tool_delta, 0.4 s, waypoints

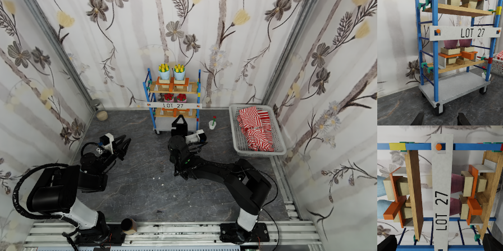R -35 625 524, 7 -1 100, 0 100 1, 80. L -303 701 489, 57 -10 82, 82 -1 -57, 33. Camera 891, 0 77 63, 100 0 0

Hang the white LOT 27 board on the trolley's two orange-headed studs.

done
